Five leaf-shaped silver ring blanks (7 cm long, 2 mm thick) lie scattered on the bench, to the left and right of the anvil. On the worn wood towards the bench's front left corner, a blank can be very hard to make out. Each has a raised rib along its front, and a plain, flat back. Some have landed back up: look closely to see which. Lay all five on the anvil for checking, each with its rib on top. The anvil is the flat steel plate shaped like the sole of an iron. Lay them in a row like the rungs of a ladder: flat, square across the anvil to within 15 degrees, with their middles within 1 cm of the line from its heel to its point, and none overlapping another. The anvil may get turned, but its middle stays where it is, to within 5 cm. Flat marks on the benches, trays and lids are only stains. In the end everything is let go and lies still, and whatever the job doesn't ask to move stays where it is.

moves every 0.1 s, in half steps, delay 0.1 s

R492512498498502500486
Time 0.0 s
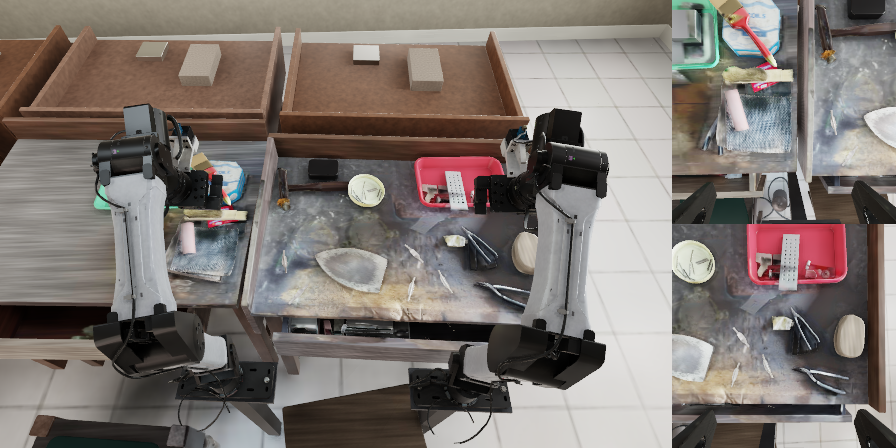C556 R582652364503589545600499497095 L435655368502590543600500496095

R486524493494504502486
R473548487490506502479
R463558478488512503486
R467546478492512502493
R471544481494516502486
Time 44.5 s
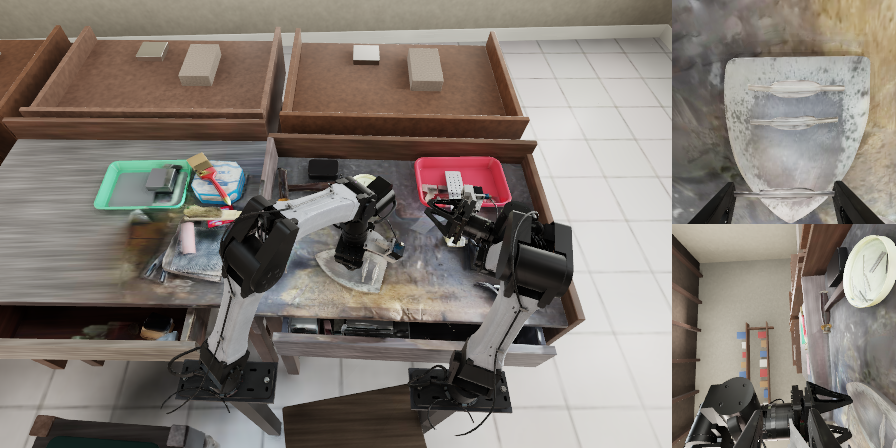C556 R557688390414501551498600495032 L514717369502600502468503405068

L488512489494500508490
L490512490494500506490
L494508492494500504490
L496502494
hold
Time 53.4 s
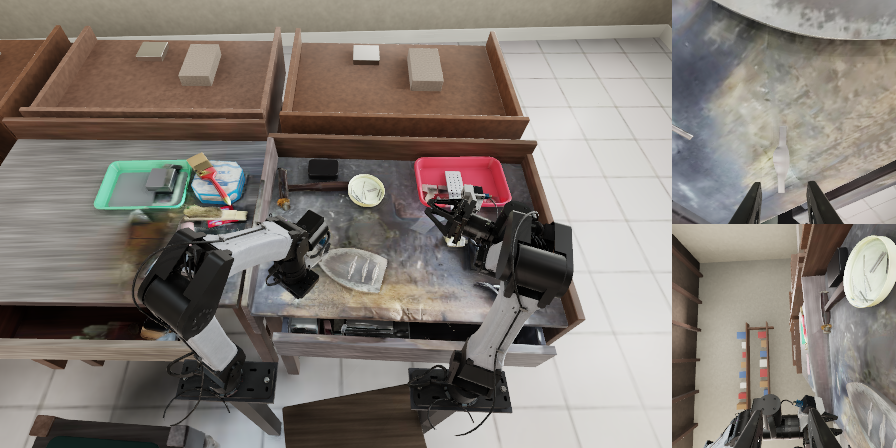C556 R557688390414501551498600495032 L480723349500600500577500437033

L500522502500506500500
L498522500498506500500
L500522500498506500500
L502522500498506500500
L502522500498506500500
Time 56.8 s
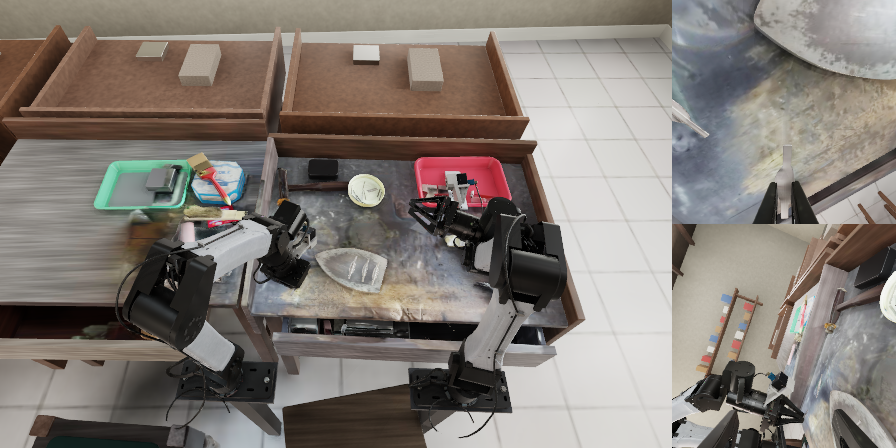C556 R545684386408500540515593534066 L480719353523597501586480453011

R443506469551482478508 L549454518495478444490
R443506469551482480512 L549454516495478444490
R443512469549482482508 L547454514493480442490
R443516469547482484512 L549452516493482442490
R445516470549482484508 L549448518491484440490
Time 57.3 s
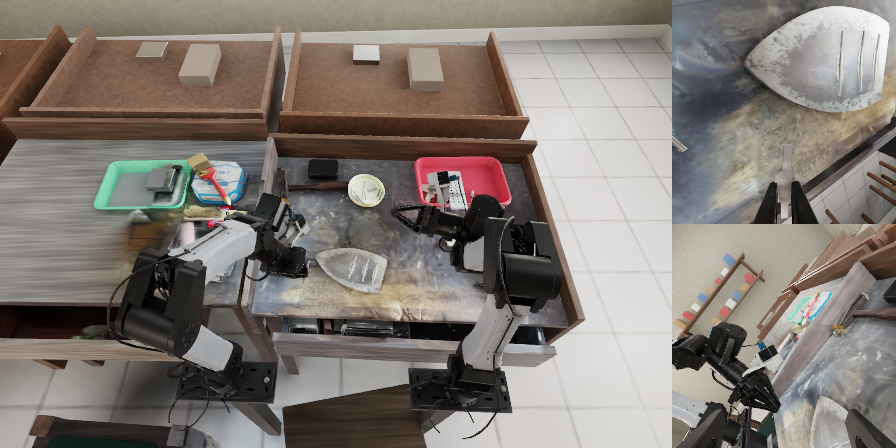C556 R534683382404500530520575564085 L485713356549587504584455469011

R445518470549484486506 L551446520491486440490
R445518472549484486500 L551446520491488438490
R445520472549484488500 L549446520491490438490
R445522472551484488500 L549446520491492438490
R447526474550484490500 L549446522489496437490
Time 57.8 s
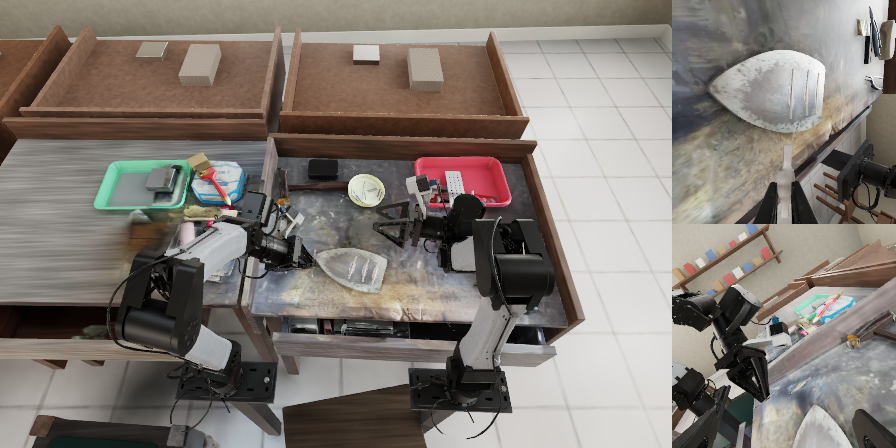C556 R524683377402500518516549586092 L490706360572568508569429483011

R447528476550484492500 L549446522487498435490
R447532480548484492500 L547444524487502435490
R447532482548486494500 L545442524487504435490
R453528484546488494500 L545438526489506435490
R458528488540490496500 L545436524489510435490
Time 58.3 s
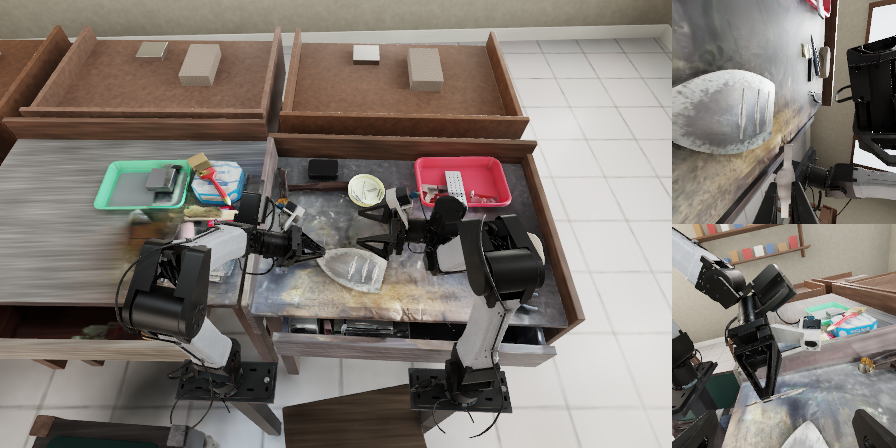C556 R514685372400500507507518598092 L497700365590543507543410494011

R470526493528492497500 L543434524491512440490
R478526497516496497500 L541432524493516444490
R486524499506498498500 L531438515500516458490
R486522499 L528442511504518464490
R486520499 L528446503505518468490
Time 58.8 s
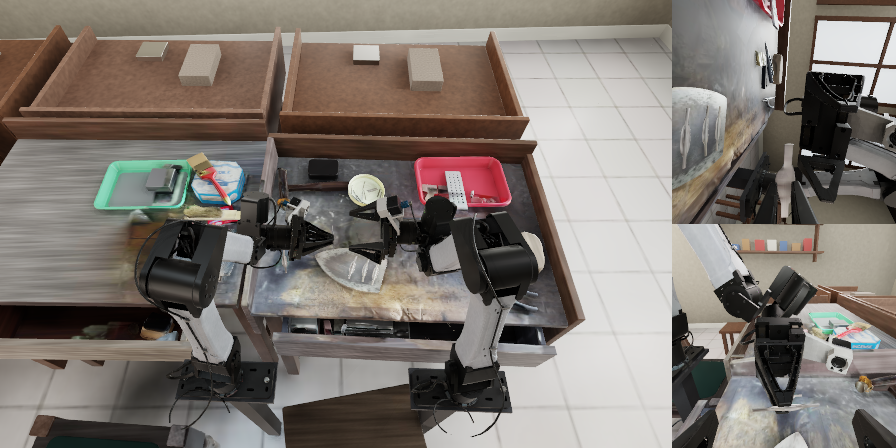C556 R510686371400500503503500600092 L502694371599515506515401505011

R486520501 L526458499505518474490
R482520501 L520466491505516480490
R478522501 L516464491509514484490
R474522501494498498500 L515470489509514486490
R478524501494500498500 L513482487506514490490
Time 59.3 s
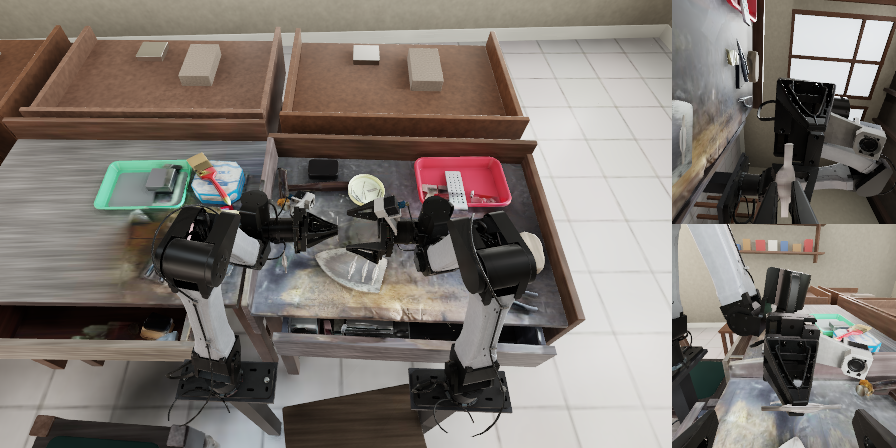C556 R508686371400500503503499600092 L504689374600503502503400506011

R480522503494500498500 L511486486506512494490
R480526501492500498500 L511488486508510496490
R482526501492500498500 L511490486510510496490
R486526501490500498500 L511492488510510496490
R490524502492500498500 L506494490508508498490
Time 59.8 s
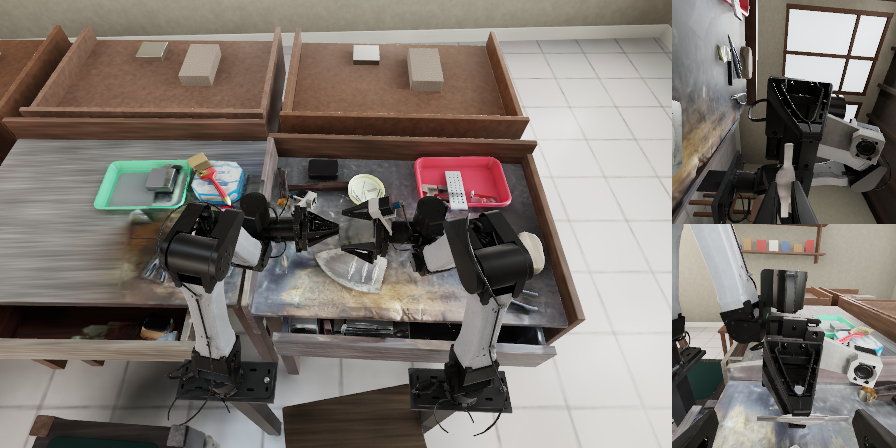C556 R506685371400500503503498600092 L505688373600500500500400506011

R492524502492500498500 L504498496504504500490
R492524502492500498500
R492524500492500498500
R492520500492498498500 L502498504
R494512500 L500498504
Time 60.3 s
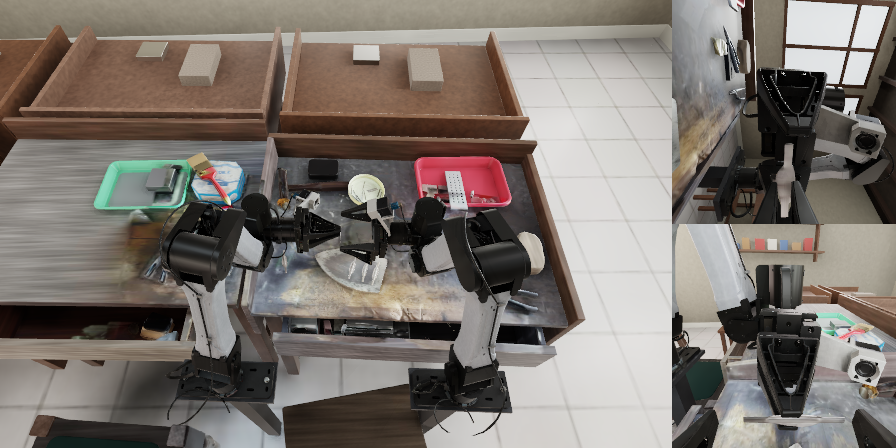C556 R505687371400500503503500600092 L506688372600500497500400504011

R498506500
hold
hold
L500496500
L500496500
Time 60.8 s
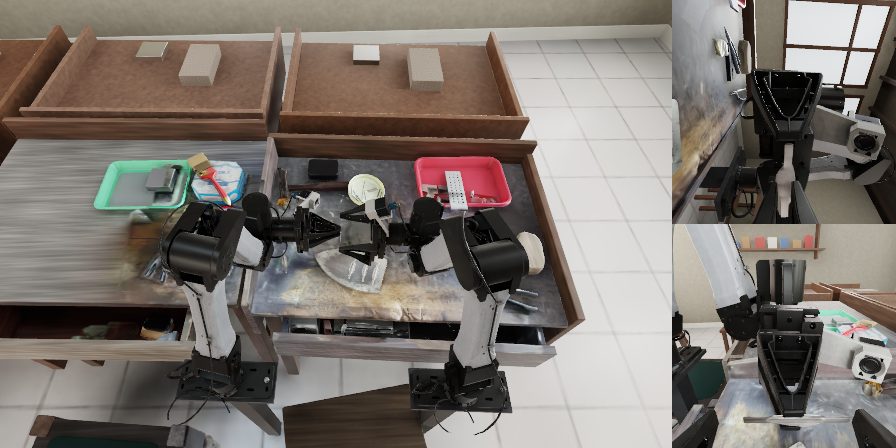C556 R505688371400501503503502600092 L506688372600500497500400504011

L500496500
L500496500
L500496500
L500496500
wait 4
R500498502
R500496506
R498494508
R498492510
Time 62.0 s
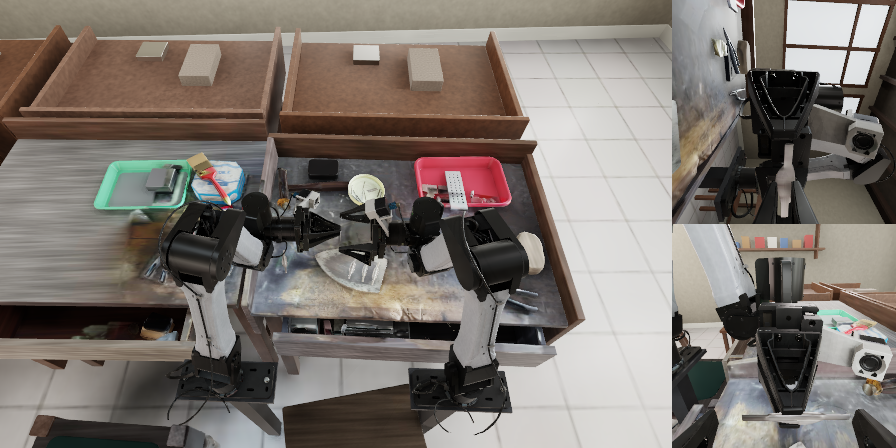C556 R505688371400501503503502600092 L506688372600500497500400504011

R498494510
R498494510
R498496506
R500498504
hold
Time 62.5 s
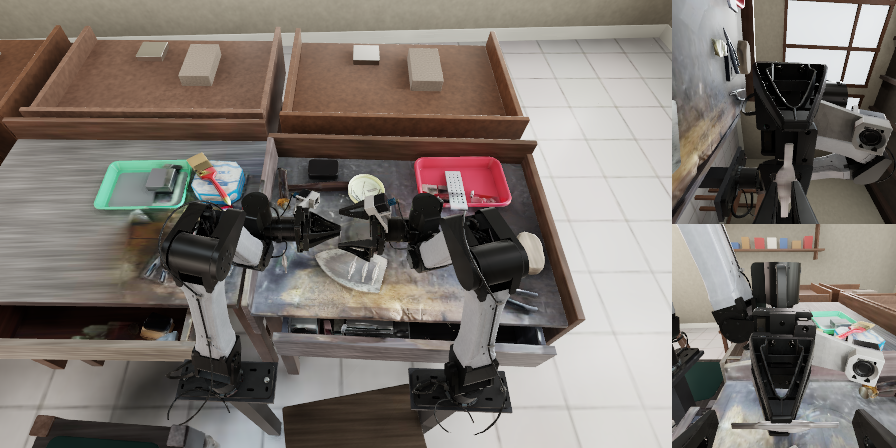C556 R504687373400501503503501600092 L506688372600500497500400504011

hold
R500498502500500500462
R500498502500502500462
R500498502500502500481
R500498502500500500489
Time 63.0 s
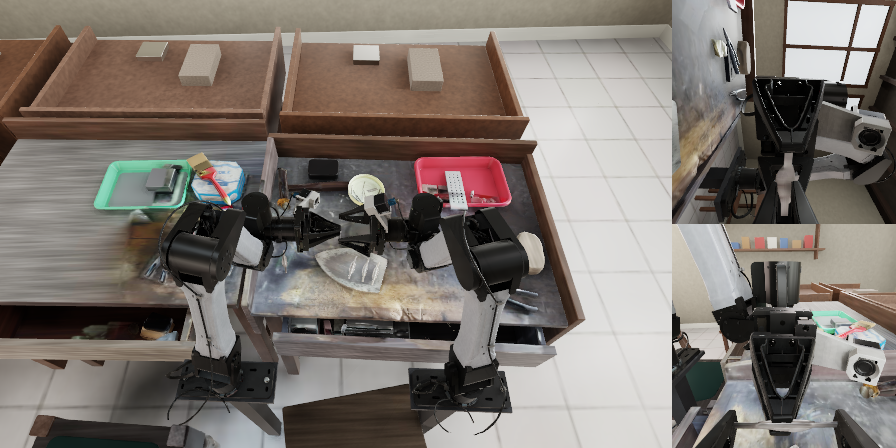C556 R504687373400501503503502600066 L506688372600500497500400503011

R500498502500500500489
R500498502500500500489
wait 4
L500500500500500500521
L500500500500500500521
L500500500500500500517
hold
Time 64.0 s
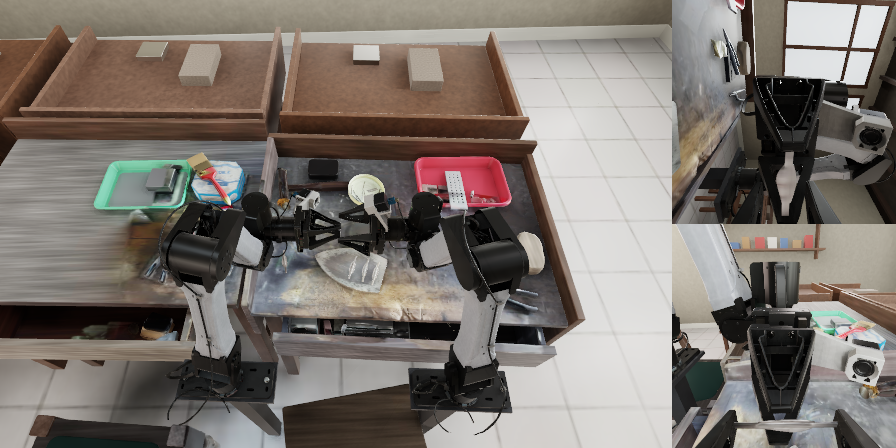C556 R504687373400501502502502600066 L506688372600500497500400503031

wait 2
L492500500
L486500499
R500504498500502496490 L472502501498498502500
R500508498498504492490 L464504498498496506500
R502516496495506482490 L454508498495490514500
R502518494493508472490 L456512494493486520500
R502530492490510462490 L454524490487482527500
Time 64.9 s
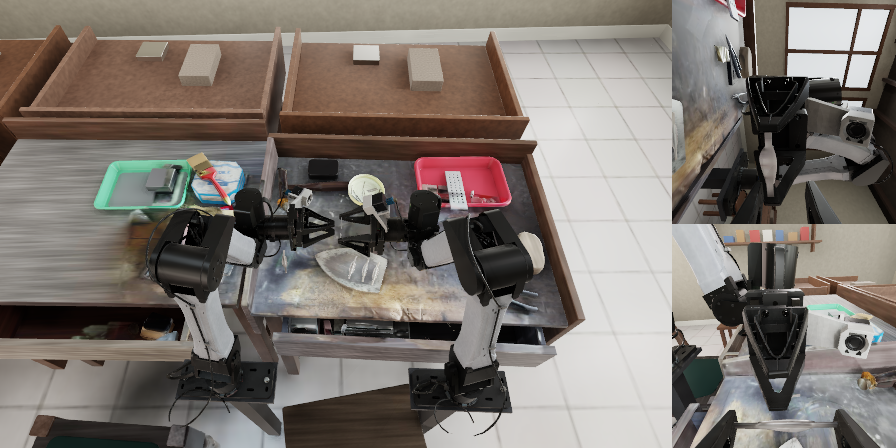C556 R505689373400506505506504600066 L501685372600503501503400501031

R500542494484512455490 L452538494482476535500
R504556490480512449490 L448546498480474541500
R507564486478512445490 L446548494480472547500
R511560484481512443490 L444548489480476551500
R511554482481510443490 L445546488480478553500
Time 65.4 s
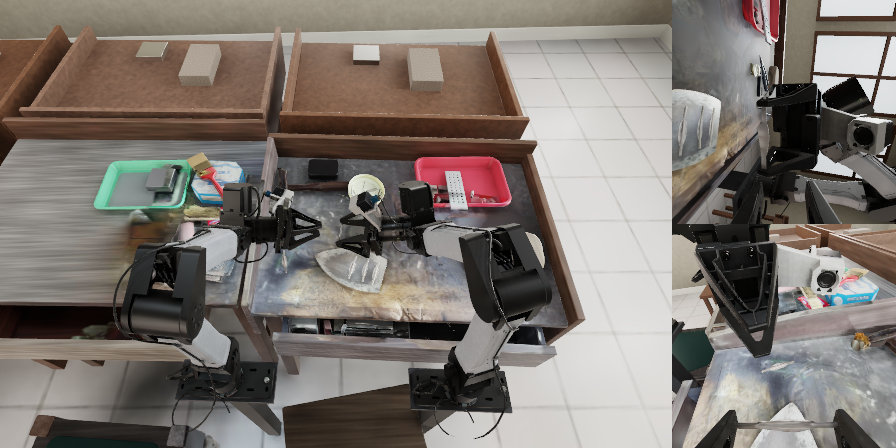C556 R504694374406533512515508598066 L493686371596523515522403506031

R513548485483510443490 L445544488482480555500
R515544487485510443490 L445542486481482557500
R515540487487508443490 L443540483481486557500
R517540487487508443490 L443538487481488557500
R517540489487508443490 L443538485481490557500
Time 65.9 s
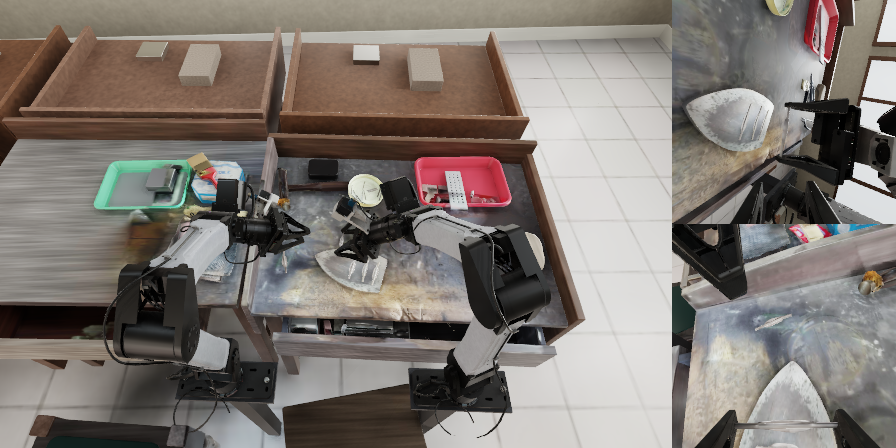C556 R505702372424564513524510596066 L485691370582553523550415516031

R519548489485508443490 L443538483481494559500
R521554487483506441490 L443536481483496559496
R523554487483506441490 L445534480483500559500
R523550487483506441490 L447536478479502559500
R523546487485506441490 L445538480477504559500
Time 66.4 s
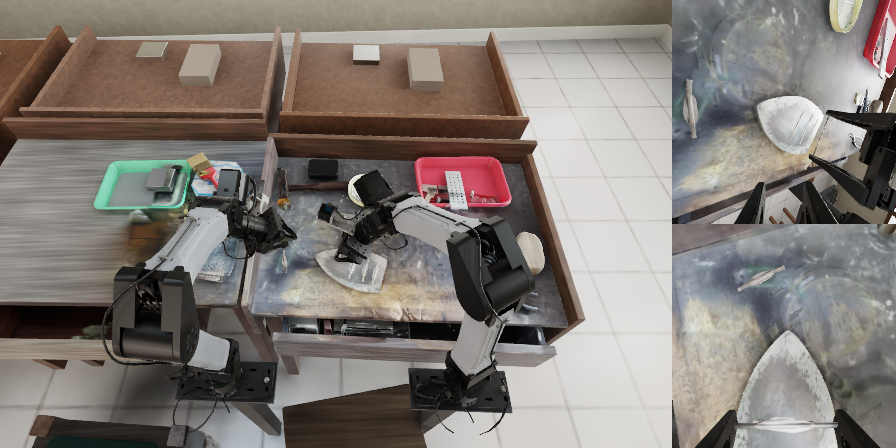C556 R505709372451587510529505596066 L477696370559578522575437522027

R525546485485506441490 L445540480477506559500
R527546483483506441490 L443544477475508559500
R527542483484504445490 L443542475475510557500
R527536485484504449490 L445536480476510553500
R525526483488504459490 L453528480478508543500
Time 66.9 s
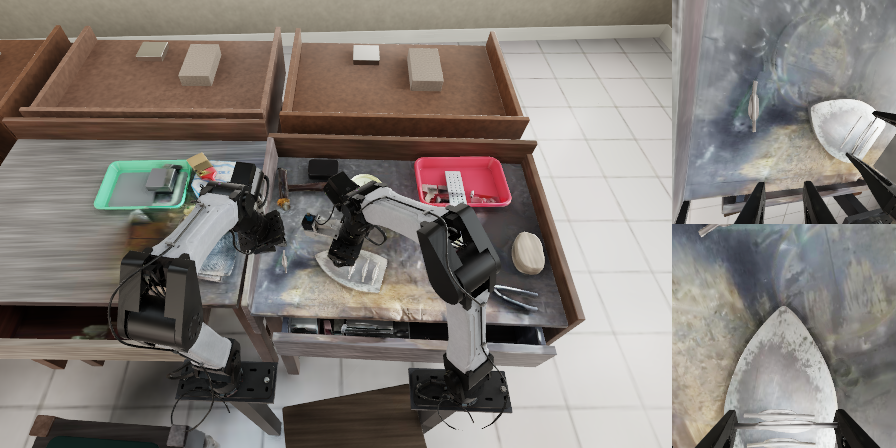C556 R506716372482598505530500595066 L470701369531594513591466523027

R523520483489504469490 L459524480480508537500
R521514483491504478490 L463520480480508533500
R517512487491504482490 L467520482481508531500
R511510488491504486490 L469518485481508529500
R507510488492504490490 L469516483483506527500
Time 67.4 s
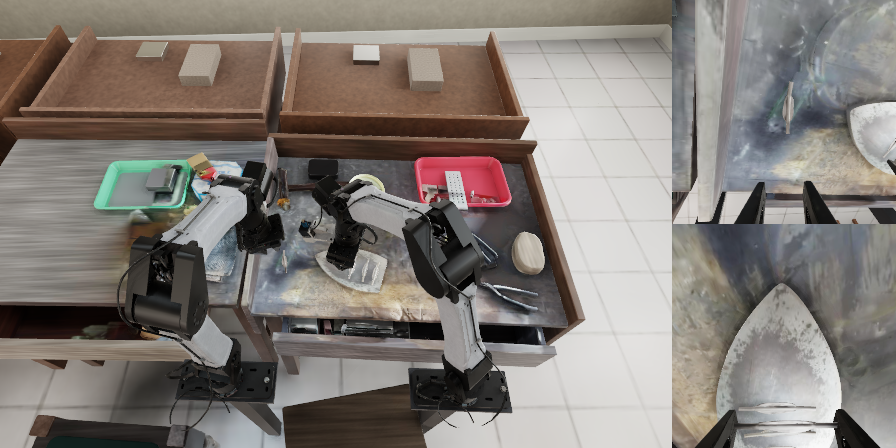C556 R508719372498600503530498595067 L465705368514599507597485520027

R507508486492504492490 L471514483483506525500
R507506488492502494490 L475512483485504519500
R505506488492502496490 L481508485485504515500
R502506490494502496490 L485506485487502511500
R502506490494502498490 L487506485488502509500
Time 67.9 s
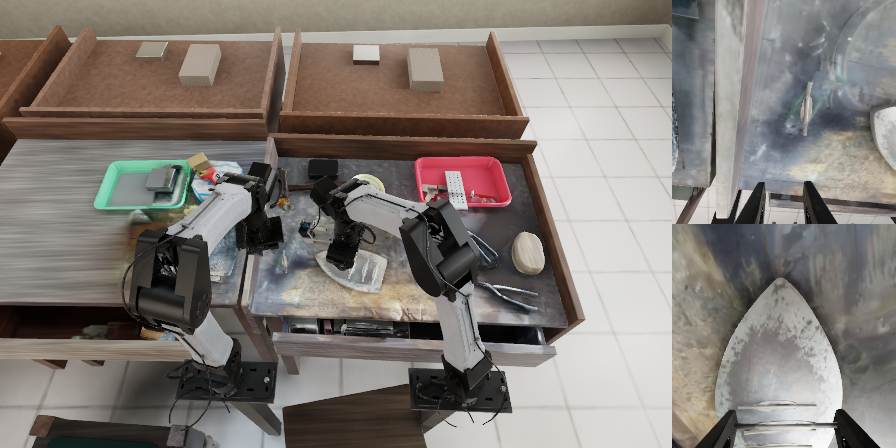C556 R509719371501600502531498595067 L462706367505600504598494518027

R502504492 L489506485488502507500
R500502496 L489506485488502507500
L491506488490500506500
L492504492494500504500
L496500494
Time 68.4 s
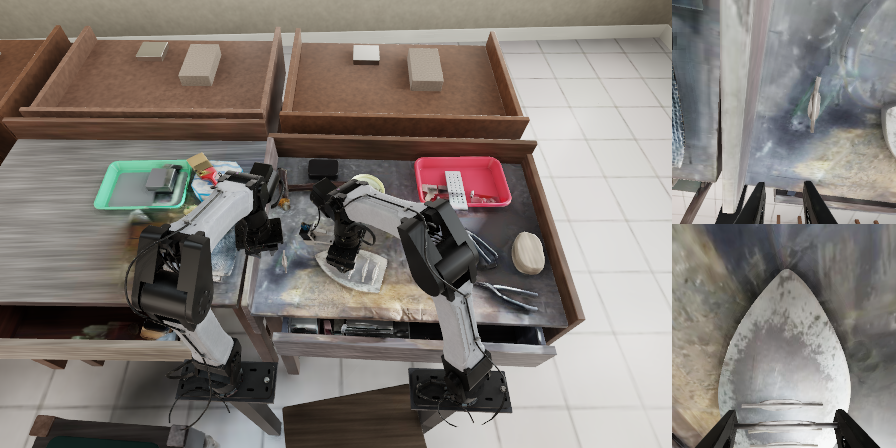C556 R509720370502600500532499595067 L461707366502600500598498517027

hold
hold
hold
hold
R496508502
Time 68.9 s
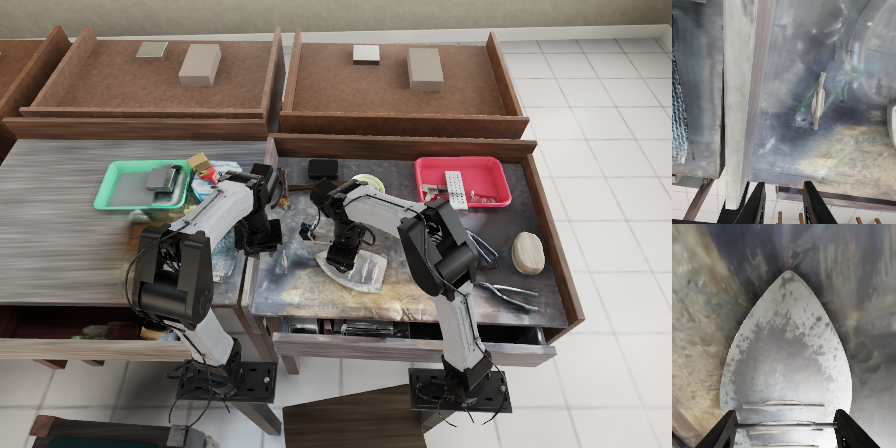C556 R509720370502600499532500595067 L461707365501600498599499517027

R494514504
R492516504
R490516506504502502490
R490516506
R492516504
R496520500
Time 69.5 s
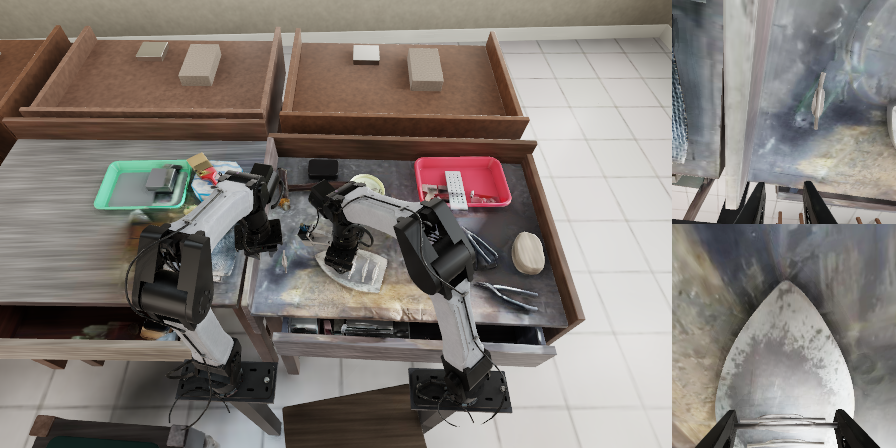C556 R508722371501600500532500595067 L461707365501600498599499517027

R500524496
R502522494
R504518492
R504514492
R504512492
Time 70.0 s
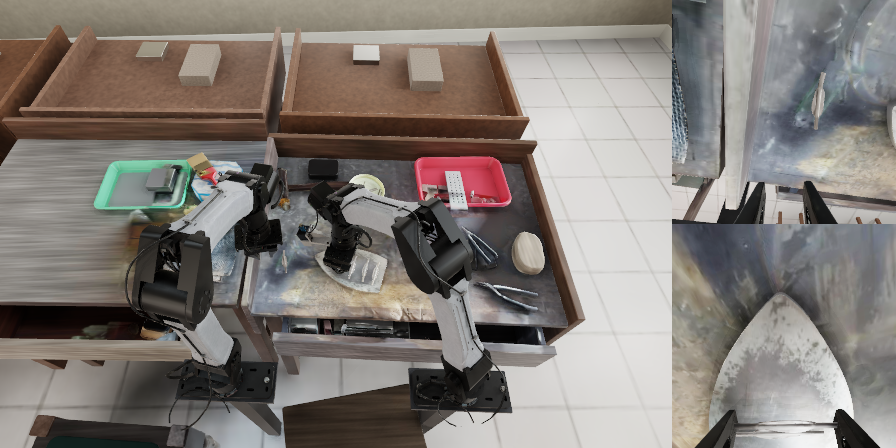C556 R507724372500600501533499595067 L461707365501600498599499517027

R504512492
R504510492
R504508492
R502504496
hold
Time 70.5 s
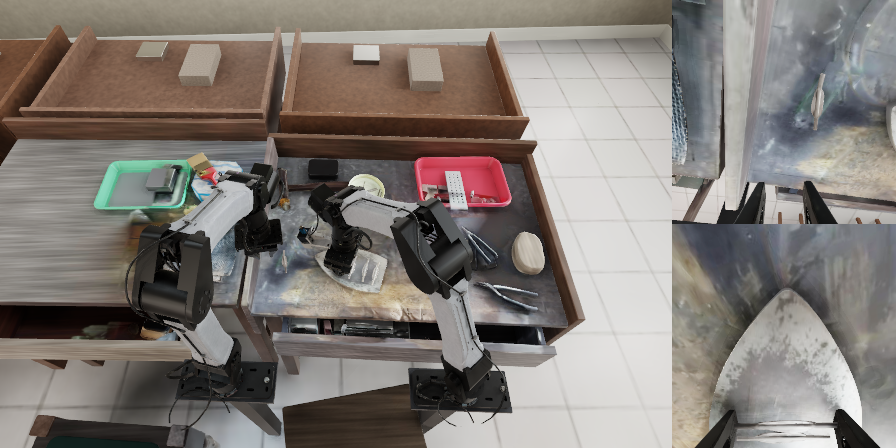C556 R507725370501600500532499595067 L461707366501600499599499517027

hold
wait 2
R502498500
R502498500500500500514
R502498500500500500513
R500498500500500500510
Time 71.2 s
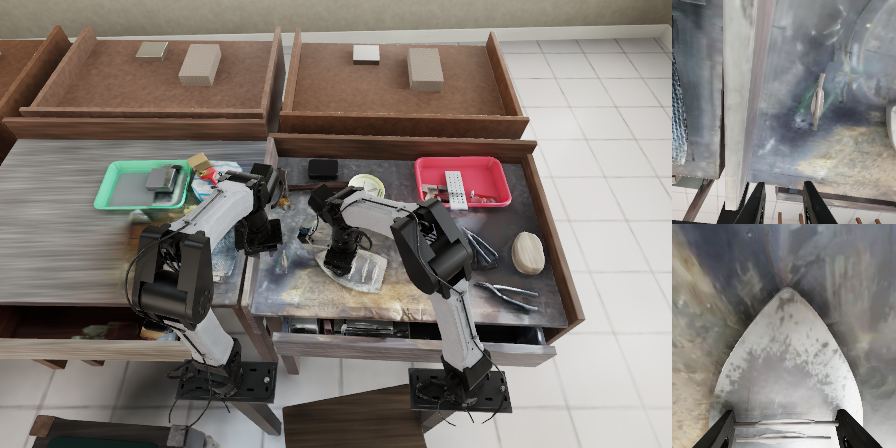C556 R507725371501600501532499595074 L461707366501600499599499517027

hold
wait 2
R502490498 L508508500
R504484498 L514516501
R518464503498506500500 L528538499
R534444508498510500500 L538558496
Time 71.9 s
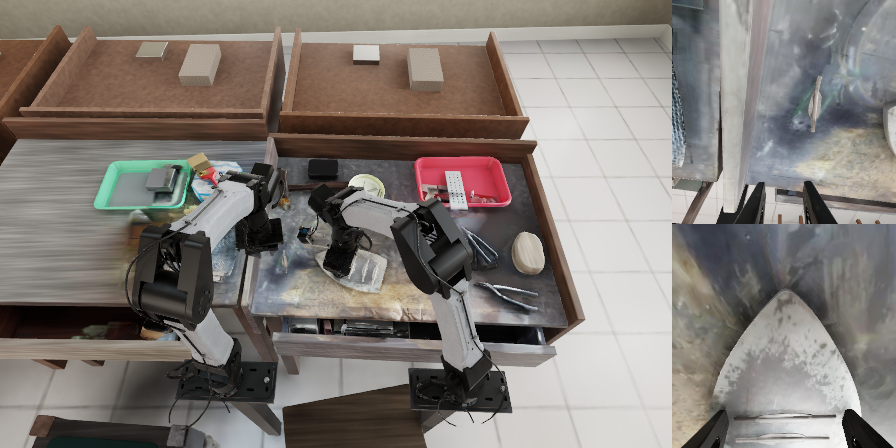C556 R507725370501600500532499595078 L462707367502600500599498516027

R551428518500516500500 L540570490
R561412533506522504500 L534570492496496502500
R562412539508524506500 L530558497
R566416537508524504500 L522546499
R568424535506524504500 L516538499
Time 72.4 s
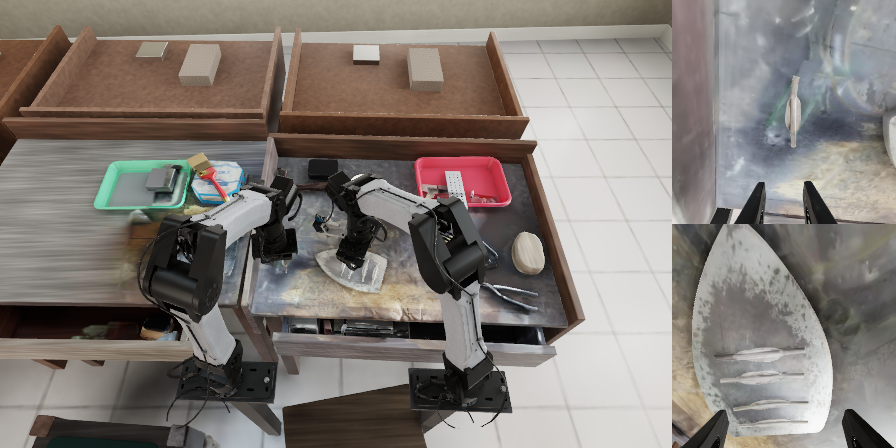C556 R518717373503600498542501591078 L469717366502600499599499515027

R571426533504524502500 L510534496
R574426535506526502500 L506528492
R574426535506526502500 L503522488
R577430531506524502500 L501518488494498504500
R581432532506526502500 L499516486494498504500
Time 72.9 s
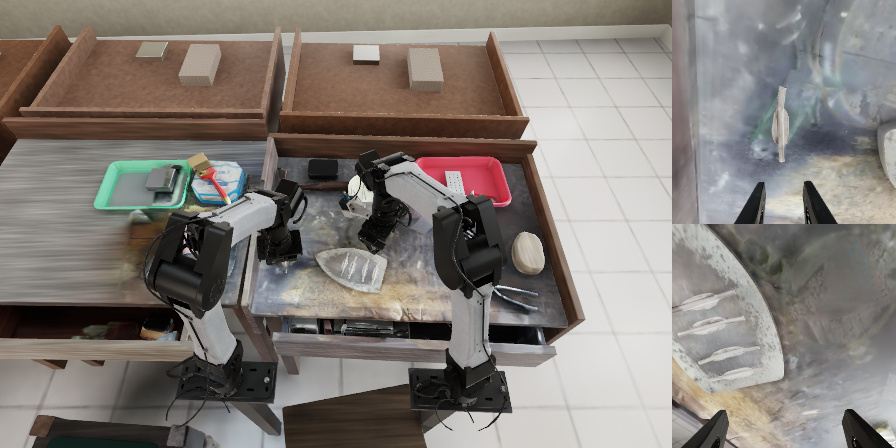C556 R532708379503600497557501582078 L471720367502600501599498516027

R583436532506526502500 L499516486494498504500
R581438532508526502500 L497514486494500504500
R555448522508516502500 L497512488
R549452518506514502500 L496510490
R545454518506512502500 L496504494
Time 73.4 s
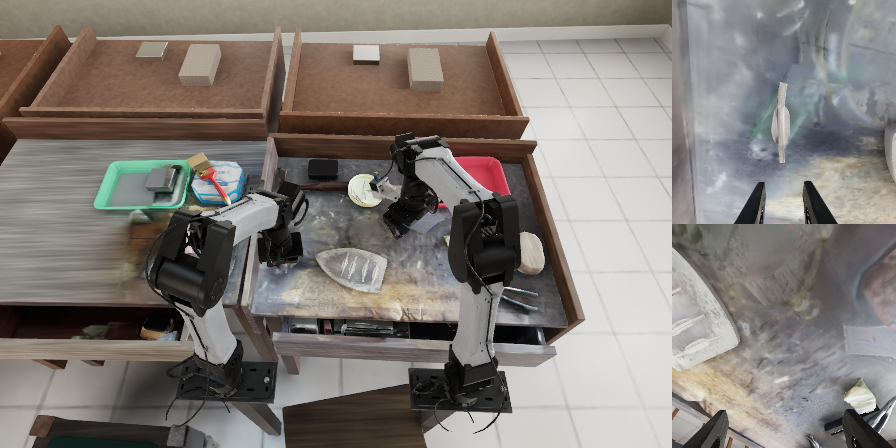C556 R546703384502600496570501572079 L471721366501600499599499517027

R545456522508514502500 L496502496
R545462522508514502500
R537468516506510500500
R527470513506508500500
R523474513506506500500
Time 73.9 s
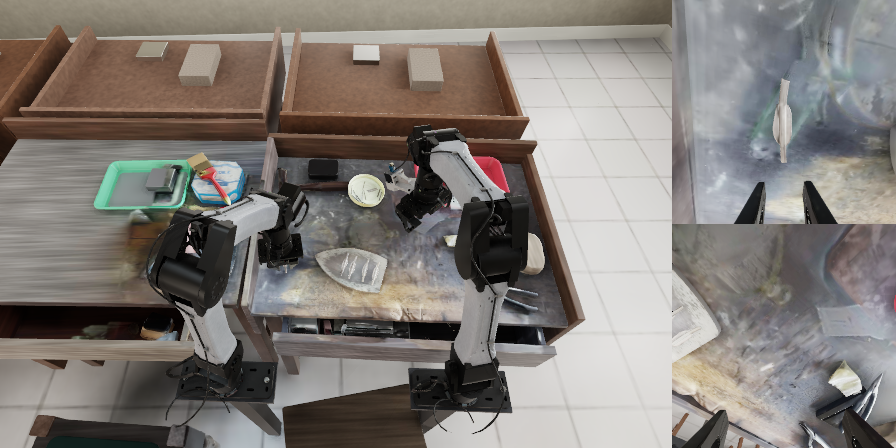C556 R553699386502600498575500566079 L471722366501600498599499517027

R525476515504506500500
R525476515504506500500
R527478517504508500500
R527484513502506500500
R522490511
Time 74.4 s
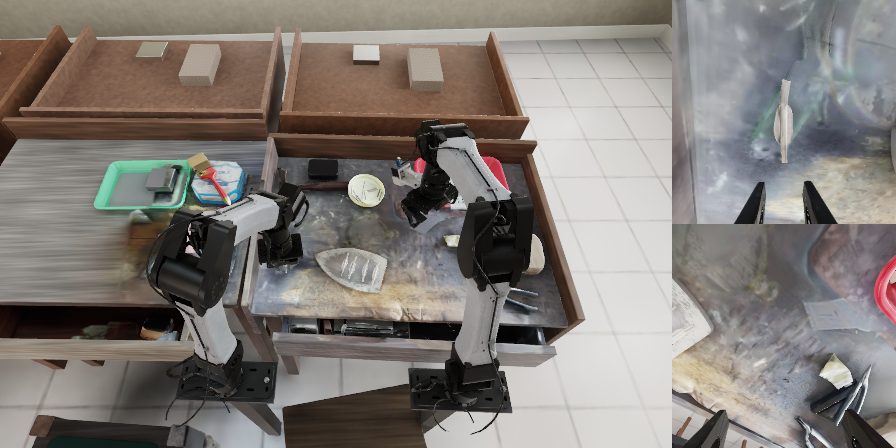C556 R556696387501600499577500563079 L471722366501600498599500517027

R516492511
R510492510
R508492510
R508492510
R508492510
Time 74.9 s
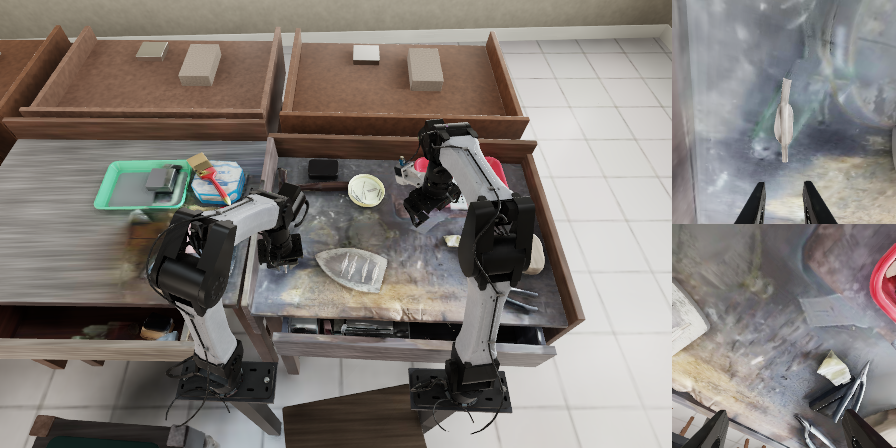C556 R558696388501600498578500562079 L471722365501600498599500517027

R508492508
R506496504
R504498500
hold
hold
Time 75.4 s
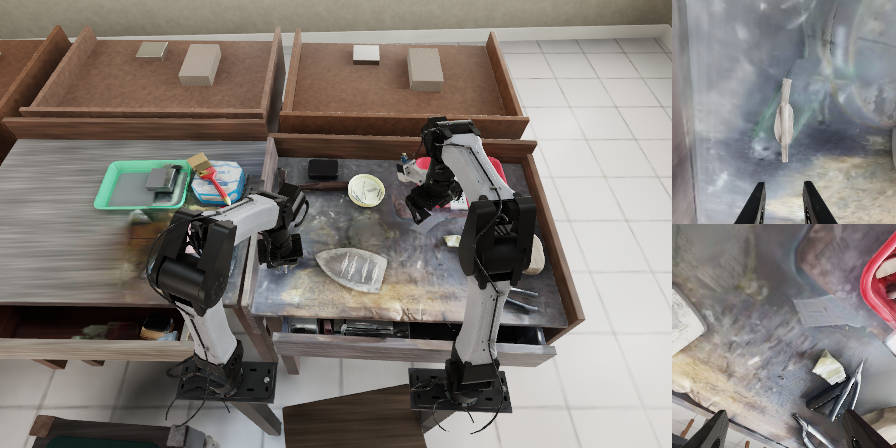C556 R559695389501600499579499562079 L471722365501600498599500517027

hold
hold
L502506502502500498500
L502512502
L502514504
L504514510506502496500
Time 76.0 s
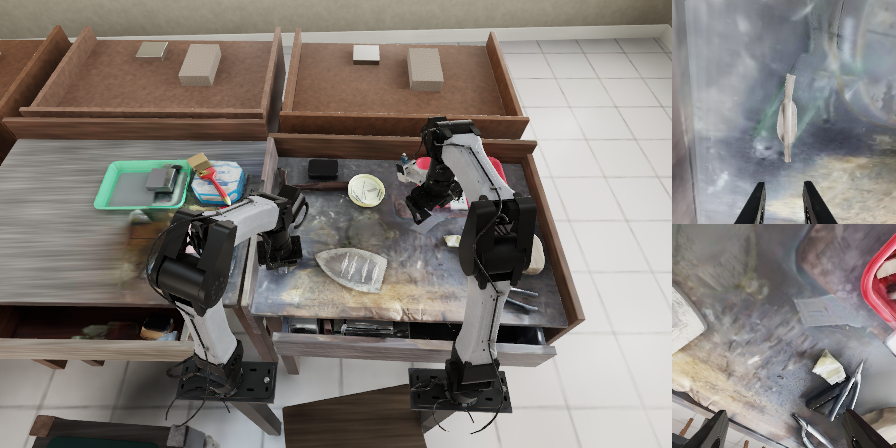C556 R559695389501600499578500562079 L471723364500600497599500517027

L505516512506502496500
L507518512506504496500
L507518514506504496500
L507518512504502498500
L505518512
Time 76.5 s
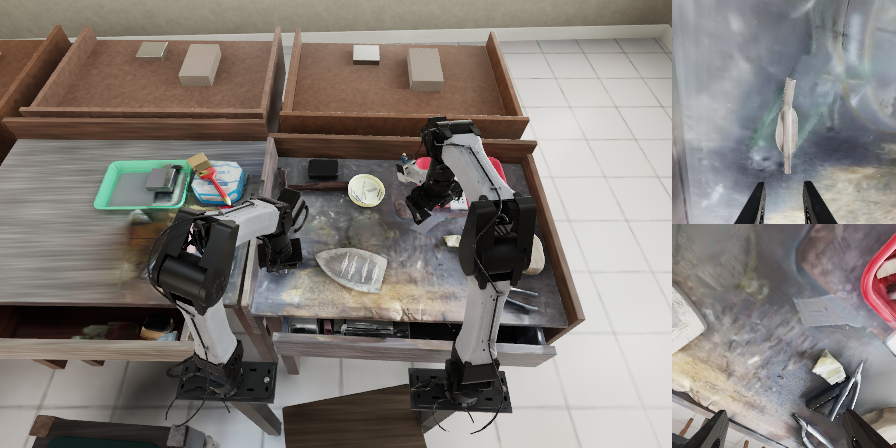C556 R559695389501600499578500562079 L471726365501600499599499516027

L506518510
L504518506502502498500
L504518504500502500500
L504514506
L500500500
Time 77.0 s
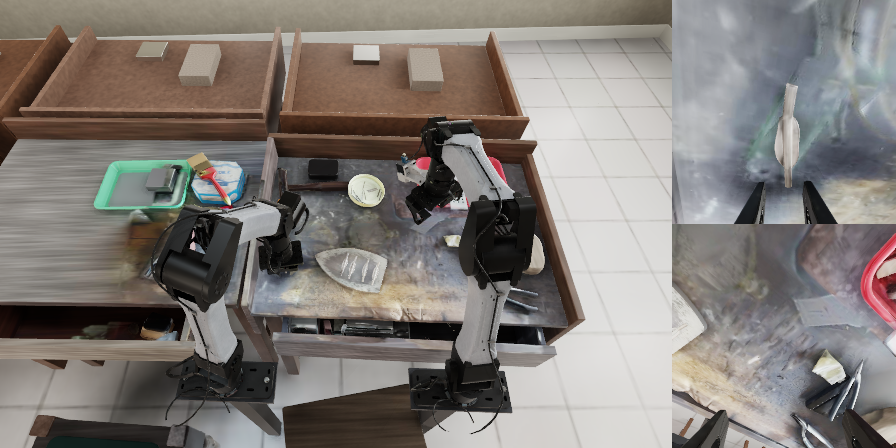C556 R559695389501600499578500562079 L471728364501600498599500516027

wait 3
L500500500500500500472
L500500500500500500472
L502500500500500498490
L504500502
L504500502
